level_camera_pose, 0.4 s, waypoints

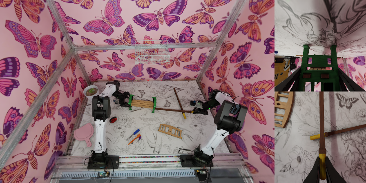R 443 818 460, -48 88 6, 14 1 99, 14. L -75 822 560, 71 70 -10, 14 0 99, 80. Camera 887, -1 77 64, 100 2 0
R611704365452588506514501599014 L481705390571570490514500599080

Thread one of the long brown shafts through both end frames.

R610704365454589506515501599000 L481706390571570490514499599039
